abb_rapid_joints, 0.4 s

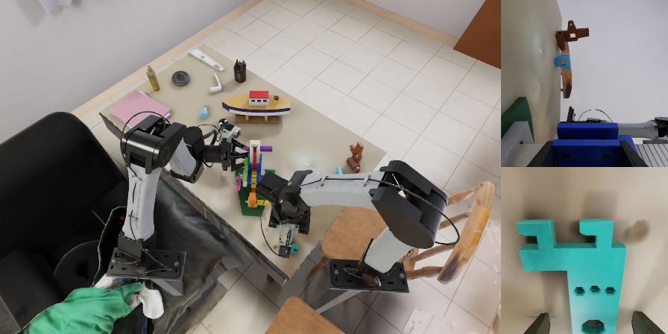R joints 60 94 49 -45 0 -111, 128 -91 14, 0 0 -100, 16 99 0, 65. L joints -18 129 45 83 72 -87, 327 32 89, -1 -100 -1, -3 -1 100, 49. Camera -189 0 857, 53 3 -85, 5 -100 -1
T_ROB_R: MoveAbsJ [59.9,93.8,49.1,-45.3,0.2,-110.9], vmax, fine, tool0;
T_ROB_R: g_MoveTo 65.2;
T_ROB_L: MoveAbsJ [-18.4,128.8,45.3,82.6,72.4,-87.2], vmax, fine, tool0;
T_ROB_L: g_MoveTo 48.9;

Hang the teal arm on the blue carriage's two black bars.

T_ROB_R: g_MoveTo 25.7;
T_ROB_L: MoveAbsJ [-18.0,129.0,45.5,82.7,72.8,-87.1], vmax, fine, tool0;
T_ROB_L: g_MoveTo 7.0;
